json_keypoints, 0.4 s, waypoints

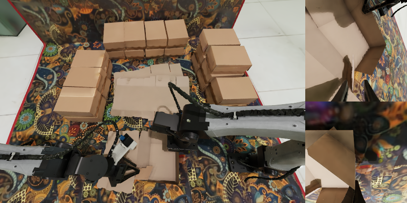R 46 -94 59, -18 1 -98, -6 -100 0, 2. L -28 68 77, -4 -78 -63, -55 -51 66, 27. Camera -33 1 617, 45 1 -89, 1 -100 -1
{"right": {"points": [66.9, -95.3, 177.0, 46.2, -83.0, 58.9, 44.9, -104.8, 58.9]}, "left": {"points": [-22.9, 161.2, 152.6, -40.9, 56.2, 92.6, -15.0, 80.1, 61.5]}}

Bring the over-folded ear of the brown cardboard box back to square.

{"right": {"points": [66.9, -95.5, 176.9, 46.3, -84.2, 58.8, 45.0, -104.6, 58.8]}, "left": {"points": [-23.2, 145.2, 138.2, -41.5, 40.4, 77.6, -15.0, 65.2, 45.9]}}
